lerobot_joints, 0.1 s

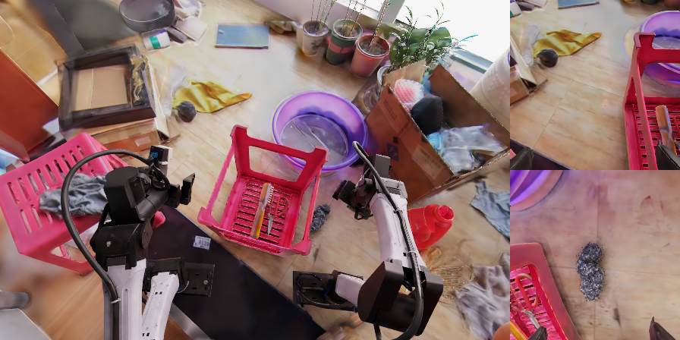R joints -10 79 56 -55 -3 21, 267 -278 205, 22 2 -98, -50 -86 -12, 73. L joints 10 42 56 -49 18 12, 244 231 383, 82 -17 -54, -20 -98 1, 91. Camera -25 16 1001, 43 1 -90, 7 -100 2
{"right_j1.pos": -10.3, "right_j2.pos": 79.3, "right_j3.pos": 56.2, "right_j4.pos": -55.2, "right_j5.pos": -2.8, "right_j6.pos": 21.0, "right_grip.pos": 79, "left_j1.pos": 9.6, "left_j2.pos": 42.0, "left_j3.pos": 56.2, "left_j4.pos": -49.3, "left_j5.pos": 18.0, "left_j6.pos": 11.8, "left_grip.pos": 99}

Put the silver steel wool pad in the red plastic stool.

{"right_j1.pos": -8.1, "right_j2.pos": 81.0, "right_j3.pos": 47.9, "right_j4.pos": -47.7, "right_j5.pos": -3.9, "right_j6.pos": 23.0, "right_grip.pos": 80, "left_j1.pos": 9.6, "left_j2.pos": 42.0, "left_j3.pos": 56.2, "left_j4.pos": -49.3, "left_j5.pos": 18.0, "left_j6.pos": 11.8, "left_grip.pos": 100}
